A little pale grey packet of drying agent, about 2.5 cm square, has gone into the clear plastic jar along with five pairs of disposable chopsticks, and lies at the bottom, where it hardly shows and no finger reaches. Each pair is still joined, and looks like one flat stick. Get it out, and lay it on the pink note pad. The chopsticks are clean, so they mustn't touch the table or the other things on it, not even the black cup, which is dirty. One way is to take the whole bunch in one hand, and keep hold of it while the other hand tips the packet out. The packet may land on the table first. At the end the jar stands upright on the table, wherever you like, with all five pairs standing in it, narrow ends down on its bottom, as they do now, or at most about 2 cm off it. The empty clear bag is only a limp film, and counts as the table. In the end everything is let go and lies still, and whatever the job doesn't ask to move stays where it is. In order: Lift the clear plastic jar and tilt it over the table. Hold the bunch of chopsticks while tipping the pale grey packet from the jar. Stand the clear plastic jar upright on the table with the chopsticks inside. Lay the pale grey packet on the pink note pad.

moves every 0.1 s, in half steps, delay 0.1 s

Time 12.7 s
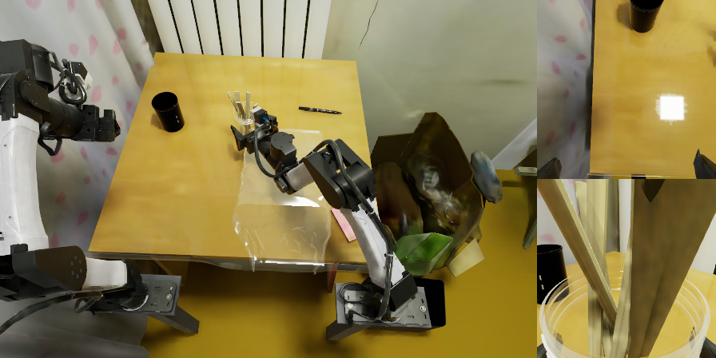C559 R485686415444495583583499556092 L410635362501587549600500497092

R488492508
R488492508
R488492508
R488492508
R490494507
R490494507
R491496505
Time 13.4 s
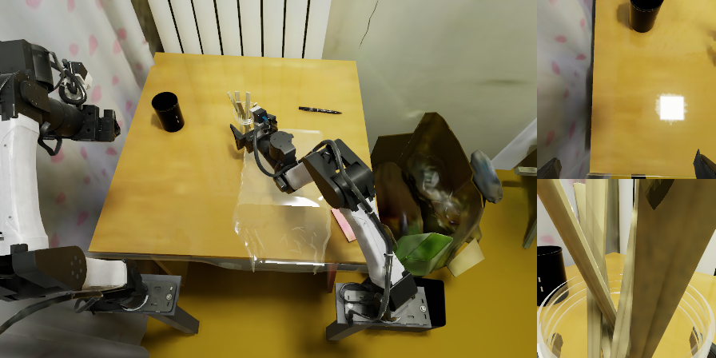C559 R485685416444495583583499556092 L410635362501587549600500497092

R493496504
R493496504
R493496504
R493496504
R493496504
R493496504
R494496503
R496496501
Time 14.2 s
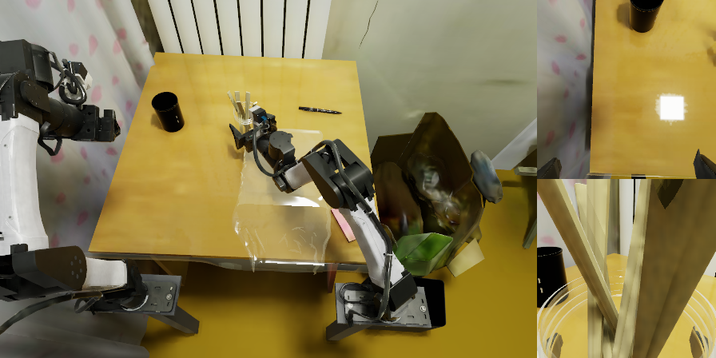C559 R484685416444494583583499556092 L410635362501587549600500497092

hold
hold
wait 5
R501502501500502500466 L500500500500500500460
R501502501500502500466 L500500500500500500460
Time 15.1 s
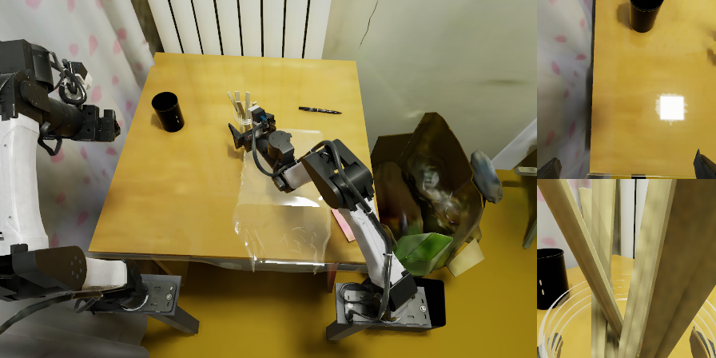C559 R483685416444493583583499556075 L410635362501587549600500497061

R500502500500500500484 L500500500500500500474
R500502500500500500483 L500500500500500500491
R500502500500500500483
hold
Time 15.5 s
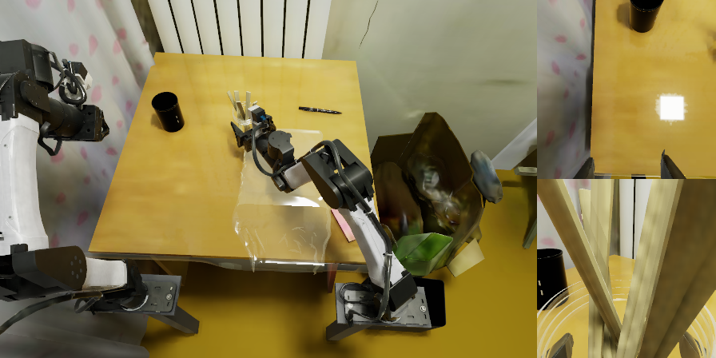C559 R483685416444493583583499556075 L410635362501587549600500497044

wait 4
R503472494492504488490
R506444492485508478490
R507436490486508480490
R515440478491512479490
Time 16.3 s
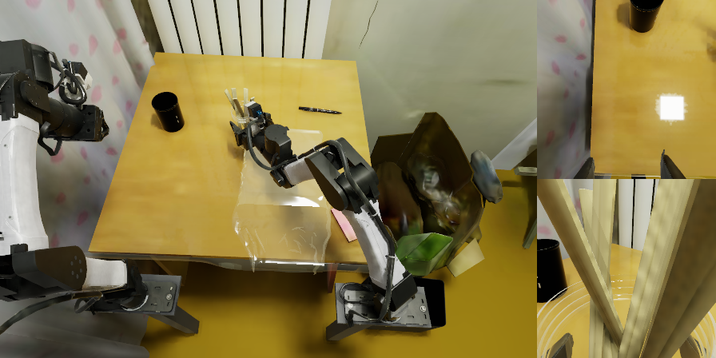C559 R482683416446507584584496555075 L410635362501587549600500497044

R524448470487514474490
R527450461484516468490
R528436463488518470490
R531440463490520469490 L517512506499500484500
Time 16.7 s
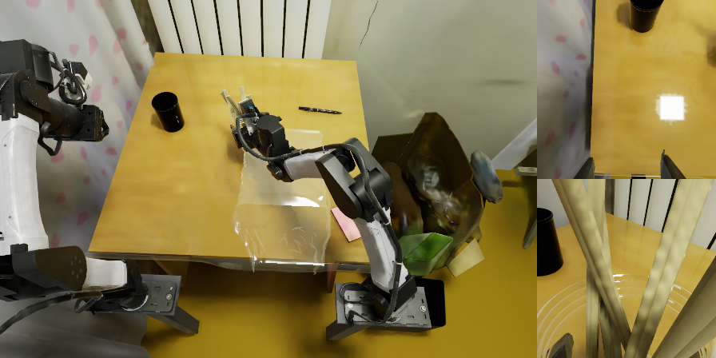C559 R484683410456533583585485551075 L410635362502587549600500497044

R531444466488520467490 L532524514499500470500
R529438473490520469490 L549532520498500455500
R525420479494520473490 L556532521500498448500
R523416481495520474490 L562530522500498442500
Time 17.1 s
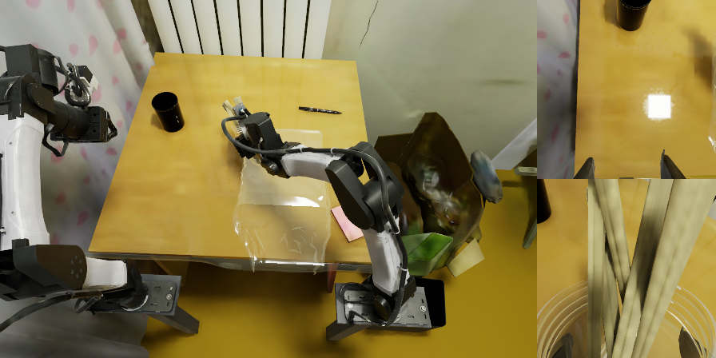C559 R488687403472555579583473549075 L415640364514587548599486497044

R523414481495520474490 L563528520502498441500
R520414481495520474490 L565526519500500439500
R520416481494522476490 L566522517500500439500
R519424482495524477490 L567520516500500439500
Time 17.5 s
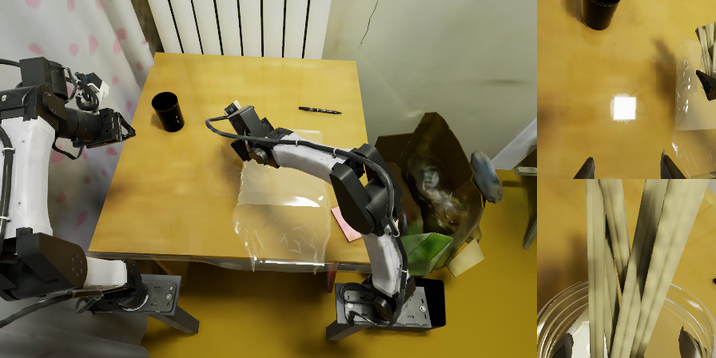C559 R491681396493570571577458548075 L424648369538579548591458498044

R519446485492524477490 L566518515499500438500
R520472481487524474490 L566516512499500438500
R522484479482524473490 L565514510499500438500
R516482479478522488490 L566514509496500438500
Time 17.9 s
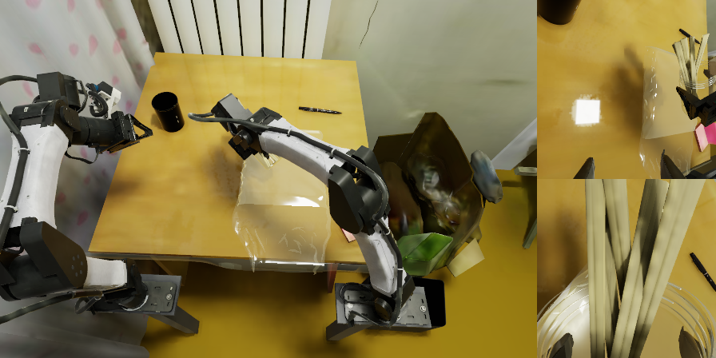C559 R495678391513578561571450549075 L430654373555568549578438498044

R509476480474520505490 L566512506496502438500
R506478483472518523490 L566510503495502436500
R498486480468514536490 L569510501492504436500
R502494482463512543490 L572510498489506436500
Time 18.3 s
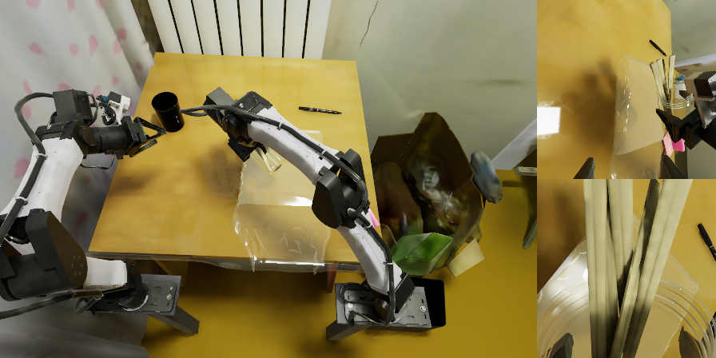C559 R496676386514588545575461553075 L439660378571547553557418497044

R503498483460510546490 L571512496488506437500
R501500480459508547490 L571518496483506436500
R496494476460506548490 L569528495478508436500
R492488471460506548490 L574540496469508435500
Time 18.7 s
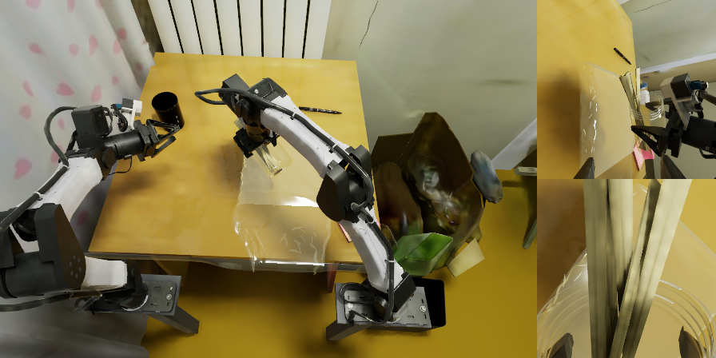C559 R497678385500596528582483555075 L447661382580524555536408487044

R494482467459506550490 L576550499464510435500
R495478469462504547490 L579558505458510444500
R495476469468504544490 L575564512453508453500
R497476467471502539490 L567556519461504465500
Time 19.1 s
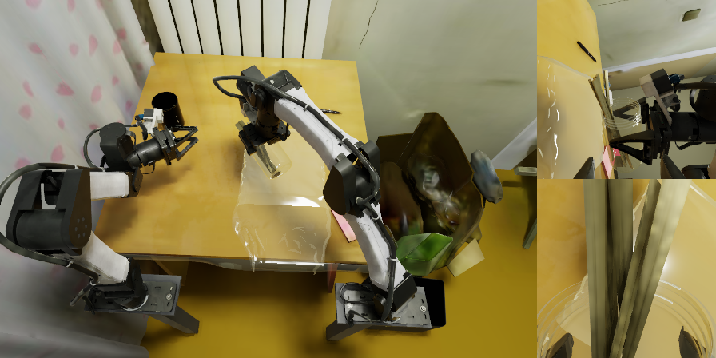C559 R498679383483598511584509553075 L460668384587503549509401490044

R497472473479502531490 L542534518472498477500
R495462483489502524490 L532526519479496487500
R498462486495502518490 L529514522489496491500
R500464489498502513490 L533510524496496496500
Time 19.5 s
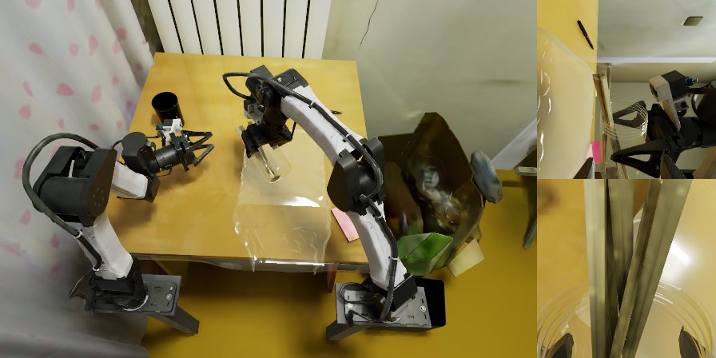C559 R497680381475597502583521552076 L467676386588501548500400503044

R505464490500502511490 L530504526
R506464492500502511490 L525494526
R506464492500502511490 L521494525506498497500
R506464492501502510490 L519494523
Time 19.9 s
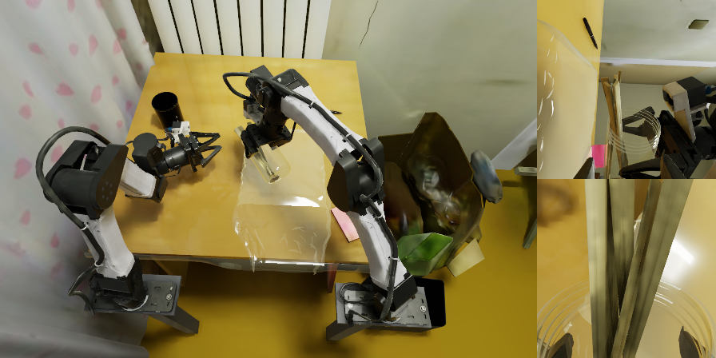C559 R496680381474597502583521552076 L470678388587502549500400504044

R507464493501502510490 L519496520
R507464493501502510490 L519494518
R507464493501502510490 L519492518
R507464493501502510490 L515490516
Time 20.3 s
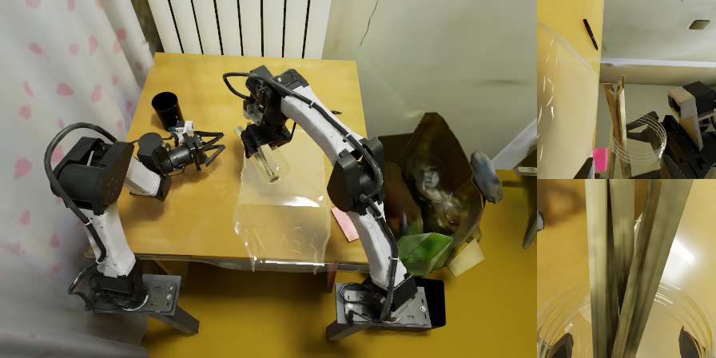C559 R496680381474597501583521552076 L472679389587502548500400504044

R507464493501502510490 L512488513
R504466496503502509490 L508486512
R503478497 L507486510
R500494497 L508486509
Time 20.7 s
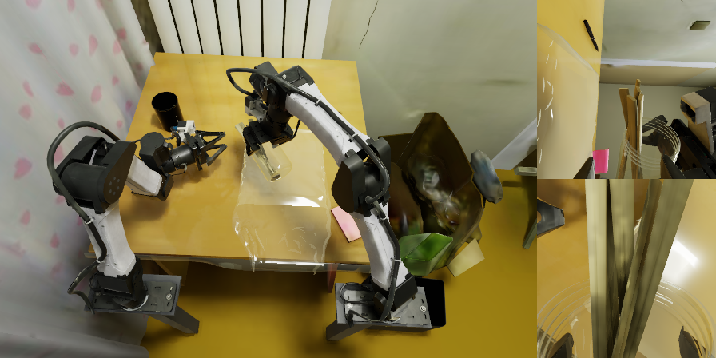C559 R497675380470595503582524551076 L473679390587502549500400504044

R500504497 L508486509
R500506500 L507486510
R500504500 L508486509
L508486509
R500504500 L508486509
R500504500 L508486509
R500504500 L508486509
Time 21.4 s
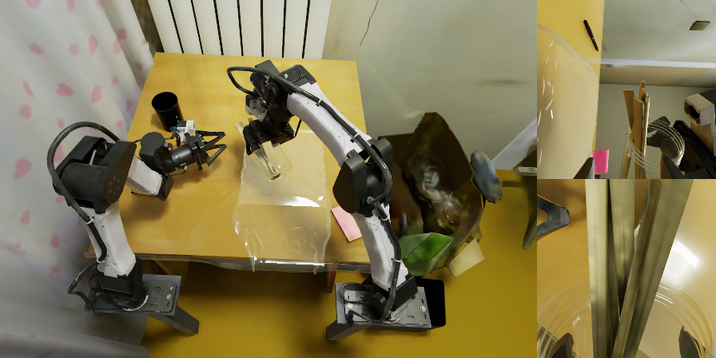C559 R497675380470595503582524551076 L473679390587501549500400503044

R500504500 L507490507
R500504500 L503496506
R500504500
hold
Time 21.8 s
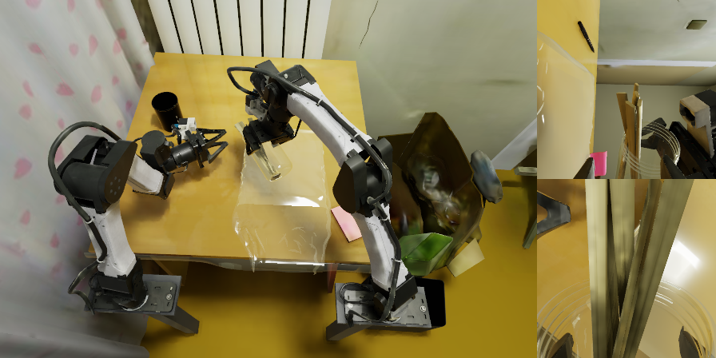C559 R497675380470595503582524551076 L474678391587500549499400502044

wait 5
L513494505
R500500500 L524490508
L545492521
L557496531
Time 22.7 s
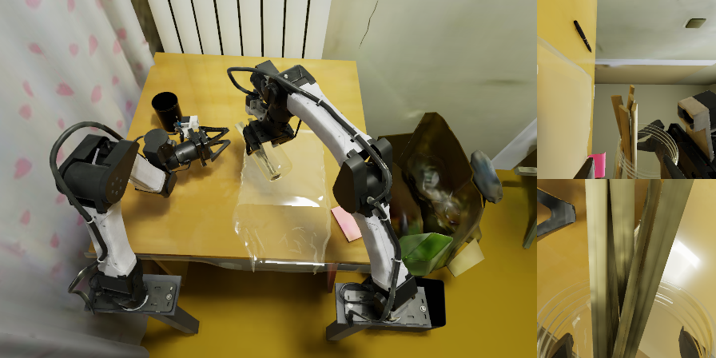C559 R497675380470595503582524551076 L478676392588499548499400501044

L564502539
L563506540
L557506540497494500500
L547504535497494500500
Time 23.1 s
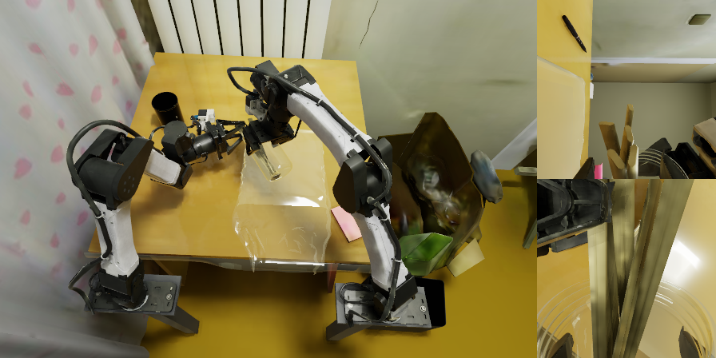C559 R497675380470595503582524551076 L489676398588499547499400501044

L537504531497494500500
L521504522
L516506517
L517508515
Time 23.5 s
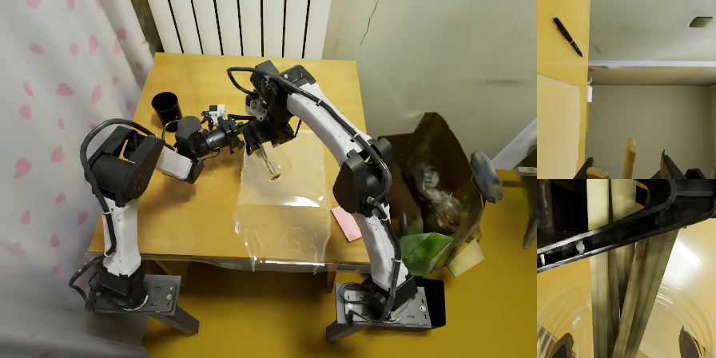C559 R497675380470595503582524551076 L495676403587499549498400500044

L519508515
L519508512
L515506510
L515506510
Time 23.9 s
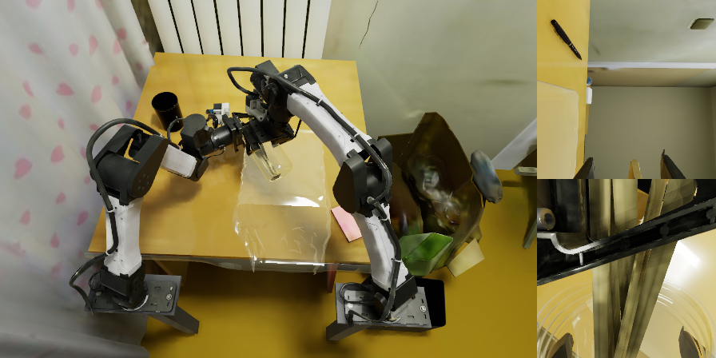C559 R497675380470595503582524551076 L498676404587499549498400501044

L515506510
L514508509
L508508506
L503508503
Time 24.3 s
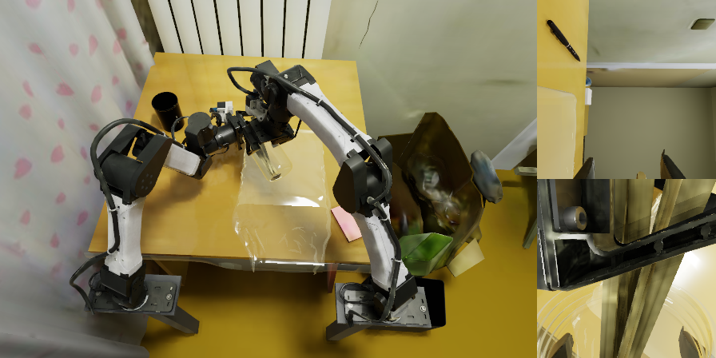C559 R497675380470595503582524551076 L500676406587499549498400501044

L501506501
L501506501
L501506501
L501506501
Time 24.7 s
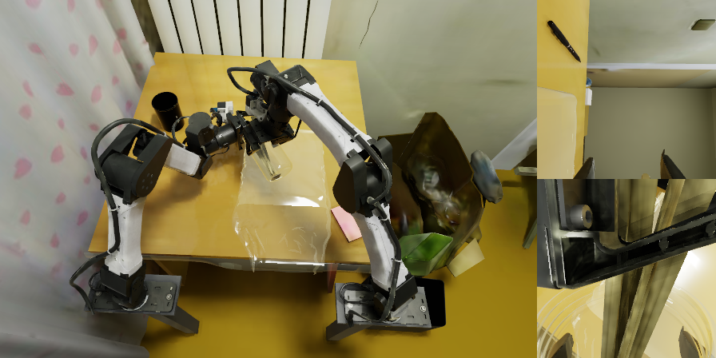C559 R497675380470595503582524551076 L500677406587499549499400501044

L500506500
L500506500
L500504500
L500504500
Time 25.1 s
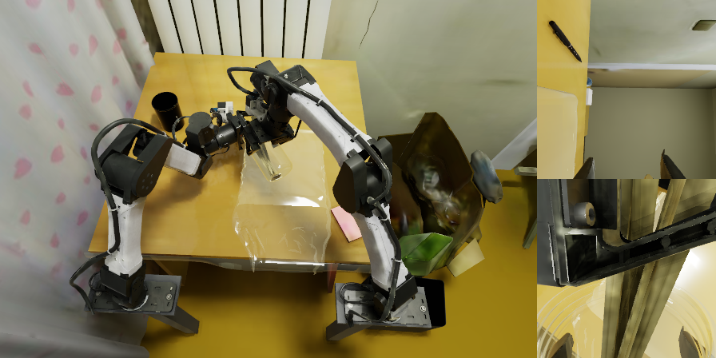C559 R497675380470595503582524551076 L500677406587500549499400501044

L500504500
L500504500
L500504500
hold
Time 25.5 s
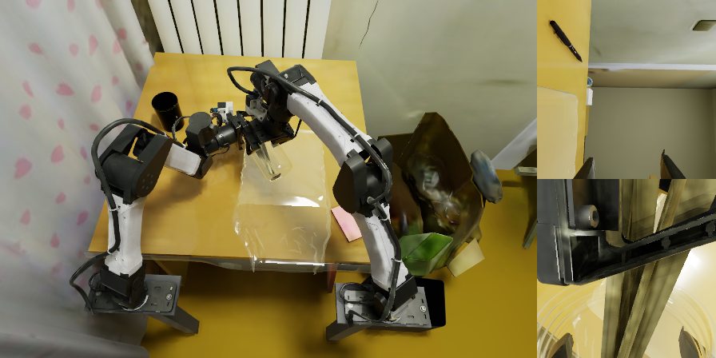C559 R497675380470595503582524551076 L500677406587500549499400502044

hold
hold
hold
L500500500499500501460
L500500500500500500460
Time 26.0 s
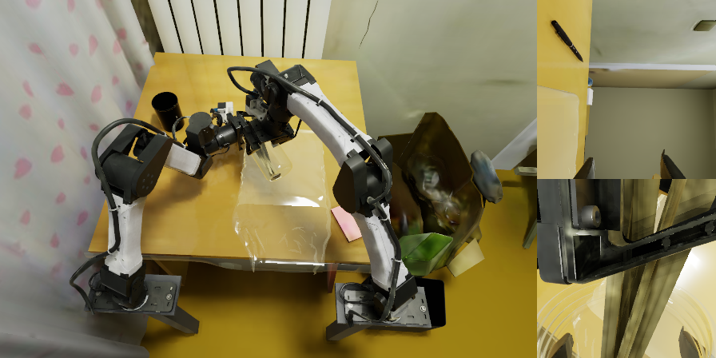C559 R497675380470595503582524551076 L500678406587501549499400502019

L500498500501500501481
R492494500503496503490 L499506496500500503489
R492494500 L500504494503502503490
R494496500 L502502493504502502490
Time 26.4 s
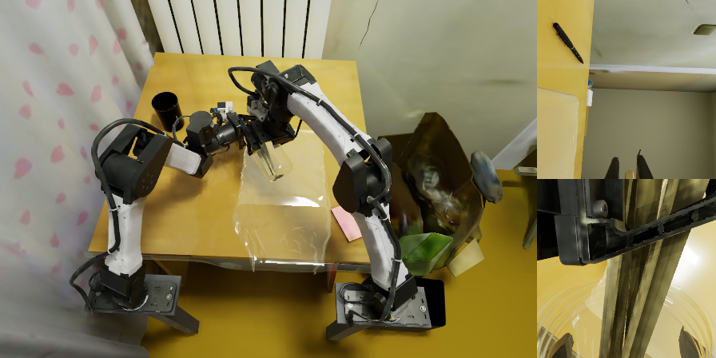C559 R498675380471596502583524550076 L500677407586501550499400503010

R496496501 L502502493
R496496501 L502502493
R496520498507498504490 L500500492
R496542496513498507490 L500502492
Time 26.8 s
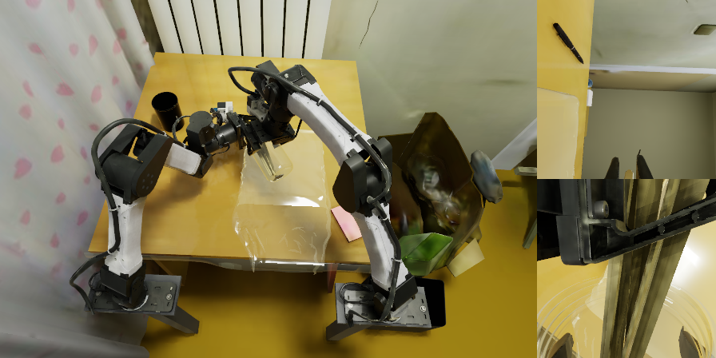C559 R497678381469595504583525550076 L499677408585500552499400502010

R506538480508498506490 L503502489
R519516465 L508502485500508500490
R533498442 L506500486500508500490
R542498425 L502500487499506499490
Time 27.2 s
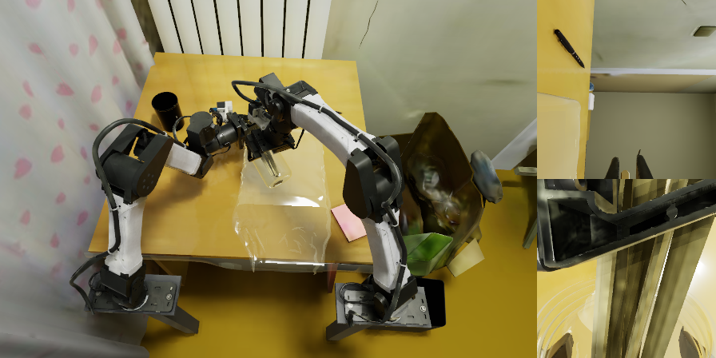C559 R500682376467594507582526551076 L500678407586501552500400501010

R542498428 L502498490
R543500426499498496490 L502500490
R540504426496498496490 L502498490
R539508428495498494490 L502500490
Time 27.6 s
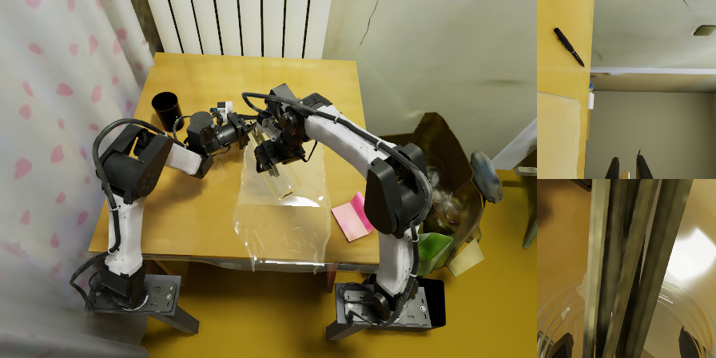C559 R506681366467594506582525551076 L500678407586501552500400502010

R523506448 L502500490
R520506454 L502500490
R521510455497500497490 L502500490
R523508454496500496490 L502500490
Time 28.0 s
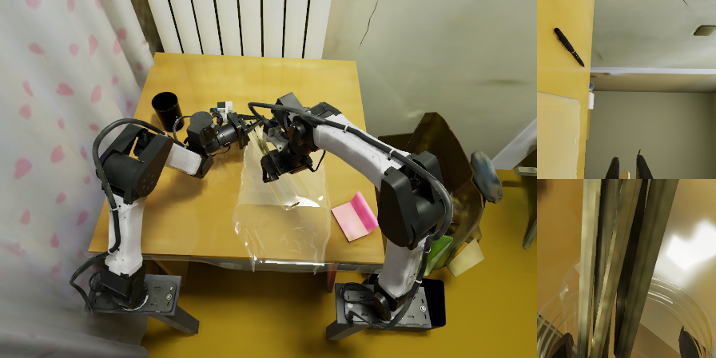C559 R509682361468595505582525551076 L500677407586500552500400501010

R520506460 L500500492
R517506462 L499502493
R517508465496500496490 L497502494
R514508468 L499502496
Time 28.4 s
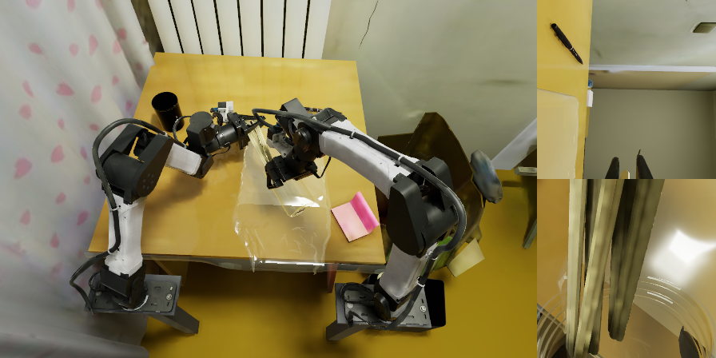C559 R511681357468595504582525551076 L500677406587500550499400502010

R515510466 L497502497
R517512465496500496490 L497502497
R514510471 L497502497
R511508476 L497502497
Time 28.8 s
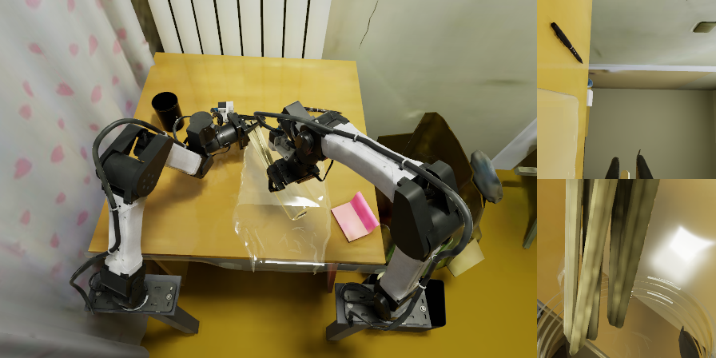C559 R512681355469595504582525551076 L500677406587500550499400502010

R509508478 L497502497
R508510479 L497502497
R508510479
R509510480
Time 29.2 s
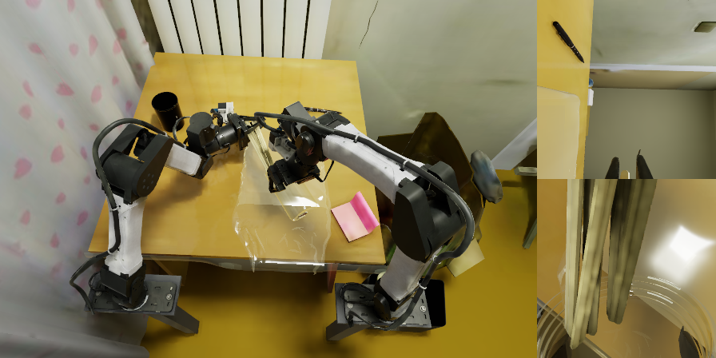C559 R512681355469595504582525551076 L500678406587501550499400502010

R509510480
R509510480 L497496500
R509510480 L499496501
R509510480 L499496501
R509510480 L499496501
R506506486 L499496501
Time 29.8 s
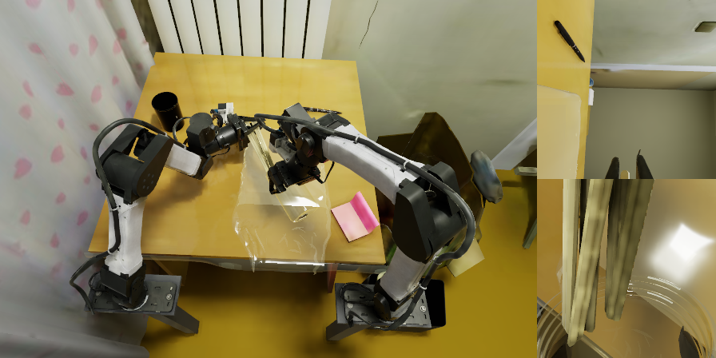C559 R513682353469595502582525551076 L500678406587501550499400503010

R504502493 L499496501
L499496501
L499496501
L499496501
